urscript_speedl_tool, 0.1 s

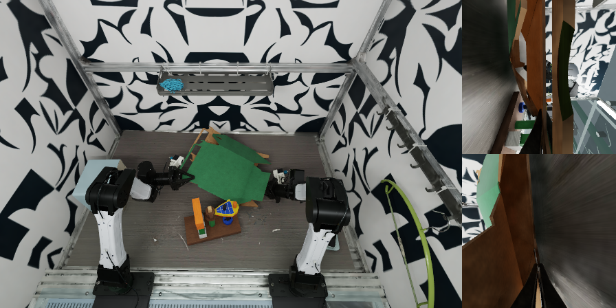R 138 873 490, -80 48 37, 44 88 -19, 3. L -159 790 493, 100 0 4, 0 -100 -4, 3. Camera 914, 1 78 62, 100 -1 0

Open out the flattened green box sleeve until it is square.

speedl(in_tool([0.002, -0.003, -0.001, 0.00, 0.00, 0.00]), a=5) # right
rq_move(255) # right
speedl(in_tool([-0.007, -0.001, 0.001, 0.00, -0.04, 0.03]), a=5) # left
rq_move(255) # left
